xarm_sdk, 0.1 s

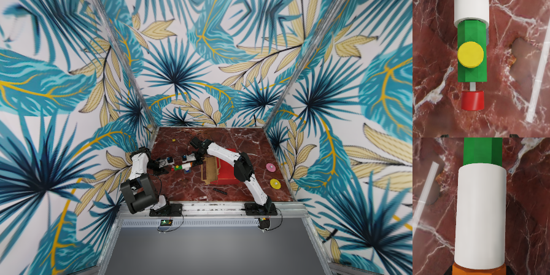R 280 149 95, -15 47 -87, 95 30 0, 33. L 224 318 125, 13 -49 -87, -96 -27 1, 44. Camera -105 62 890, 63 -2 -78, -1 -100 2
right.set_servo_cartesian([280.0, 149.3, 95.4, -180.0, -29.5, 107.5])
right.set_gripper_position(304)
left.set_servo_cartesian([224.0, 318.2, 125.3, 179.2, -30.1, -73.9])
left.set_gripper_position(406)

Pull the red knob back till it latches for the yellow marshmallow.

right.set_servo_cartesian([280.1, 149.2, 95.6, -180.0, -29.5, 107.5])
right.set_gripper_position(0)
left.set_servo_cartesian([234.6, 305.6, 111.2, 180.2, -32.8, -73.4])
